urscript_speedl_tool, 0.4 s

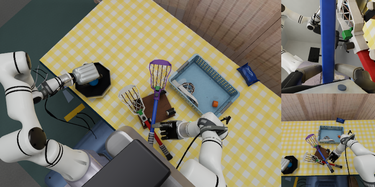R 52 944 83, -98 7 17, 9 99 14, 21, tips -10 78 127, -9 123 134, -15 89 80, -33 88 75, -52 93 72. L -240 1054 319, 0 100 0, 87 0 49, 39, tips -7 71 130, -5 133 138, 5 90 80, 22 91 75, 41 97 72. Camera 1110, 0 97 23, 100 0 0

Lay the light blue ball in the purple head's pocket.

speedl(in_tool([0.000, 0.000, 0.000, 0.00, 0.00, 0.00]), a=5) # right
rq_move(255) # right
set_thumb([0.000, 0.000, 0.000]) # right
set_index([0.000, 0.000, 0.000]) # right
set_middle([0.000, 0.000, 0.000]) # right
set_ring([0.000, 0.000, 0.000]) # right
set_little([0.000, 0.000, 0.000]) # right
speedl(in_tool([-0.049, 0.103, -0.160, 0.05, -0.15, -0.18]), a=5) # left
rq_move(255) # left
set_thumb([0.000, 0.000, 0.000]) # left
set_index([0.000, 0.000, 0.000]) # left
set_middle([0.000, 0.000, 0.000]) # left
set_ring([0.000, 0.000, 0.000]) # left
set_little([0.000, 0.000, 0.000]) # left
